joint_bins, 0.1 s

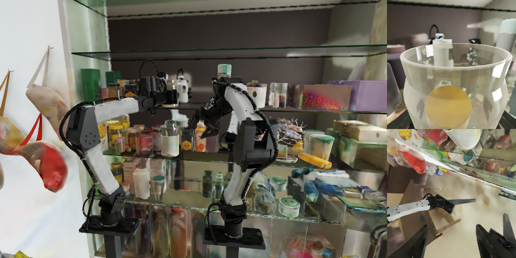R joints 18 62 93 -90 -34 13, 145 -80 452, 23 67 -70, 34 -73 -59, 66. L joints -28 71 78 -1 -16 1, 377 78 584, 97 -21 9, -22 -98 1, 82. Camera -650 -167 637, 97 12 -21, 12 -99 0

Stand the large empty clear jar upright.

128 128 128 128 128 128 179 128 128 128 128 128 128 165
